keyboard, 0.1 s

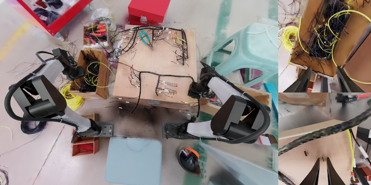R 351 700 193, -1 100 -1, -32 -1 -95, 14. L -415 681 316, -7 98 18, 93 0 36, 54. Camera 1011, 0 96 28, 100 0 0

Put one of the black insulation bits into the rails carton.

R> a1 r1 s1 x7
